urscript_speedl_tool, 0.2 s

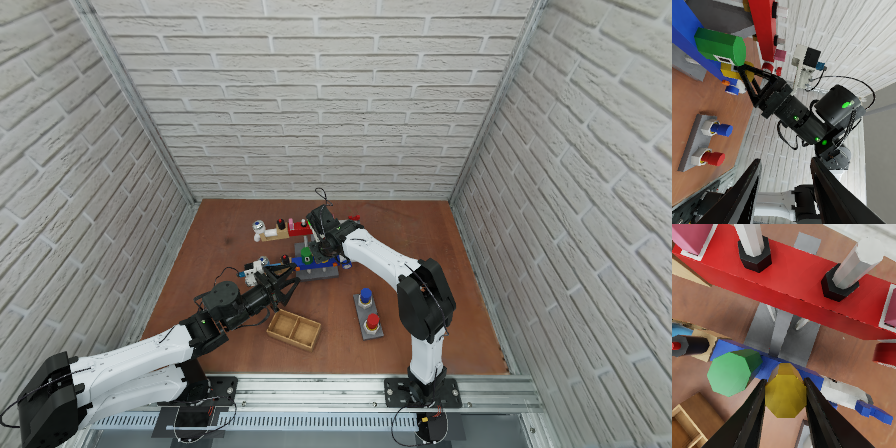R -43 745 514, -22 87 44, 88 -2 47, 36. L -114 648 371, 74 8 67, -9 -97 21, 48. Camera 889, 0 77 64, 100 0 0

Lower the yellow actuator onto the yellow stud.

speedl(in_tool([-0.012, -0.003, -0.002, 0.44, -0.03, -0.73]), a=5) # right
rq_move(255) # right
speedl(in_tool([0.000, 0.000, 0.000, 0.00, 0.00, 0.00]), a=5) # left
rq_move(112) # left
